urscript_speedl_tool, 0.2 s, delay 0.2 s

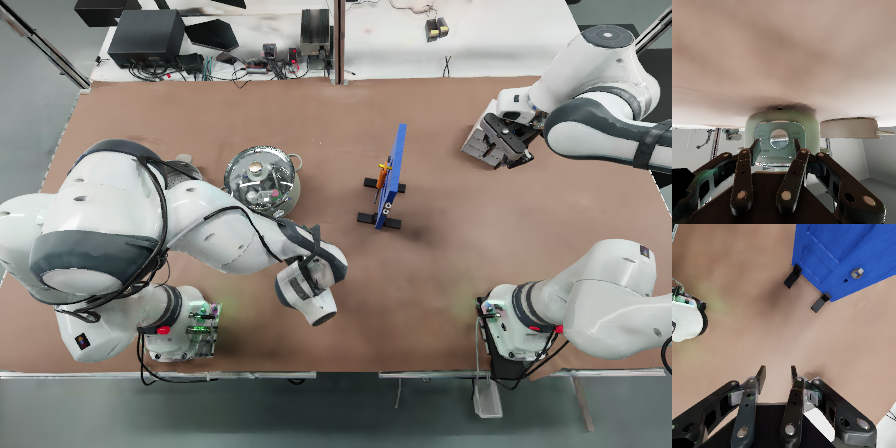R 438 655 436, 0 100 0, -51 0 86, 40. L -179 843 301, -41 38 83, -89 1 -45, 54. Camera 935, -1 94 35, 100 1 0

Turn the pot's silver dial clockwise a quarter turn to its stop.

speedl(in_tool([0.000, 0.000, 0.000, 0.00, 0.00, 0.00]), a=5) # right
rq_move(135) # right
speedl(in_tool([-0.001, 0.001, -0.019, 0.00, 0.00, 0.00]), a=5) # left
rq_move(95) # left
